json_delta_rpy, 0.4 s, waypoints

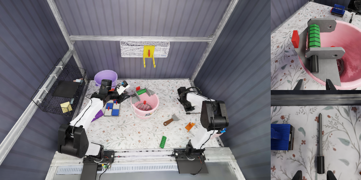R 322 -400 82, 7 -59 -80, -100 -3 -6, 33. L 345 111 249, 41 -76 -50, -88 -47 0, 31. Camera -141 71 878, 64 -2 -76, -2 -100 1

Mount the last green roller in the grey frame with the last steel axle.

{"right": {"position": {"x": -8.9, "y": -13.7, "z": -15.3}, "rotation": {"roll": -1.4, "pitch": 3.7, "yaw": 0.0}, "grip": 0.35}, "left": {"position": {"x": -0.1, "y": 0.0, "z": 0.1}, "rotation": {"roll": 0.0, "pitch": 0.0, "yaw": 0.1}}}
